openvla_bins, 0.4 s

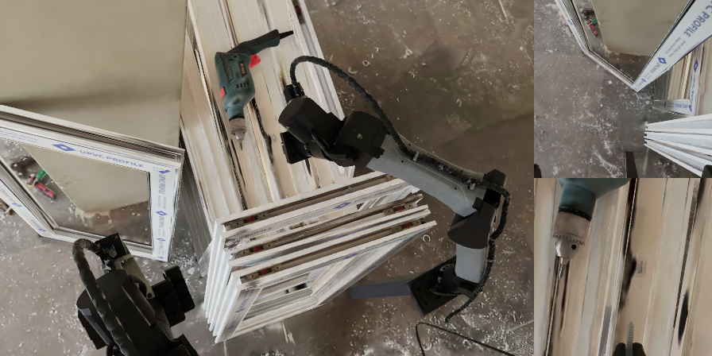R 50 -84 958, -36 -14 92, 90 -32 30, 6. L -193 159 647, -39 -21 90, 88 -37 30, 93. Camera 1612, 21 -28 -94

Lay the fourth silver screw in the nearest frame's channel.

142 134 72 144 109 106 7 128 128 128 128 128 128 255
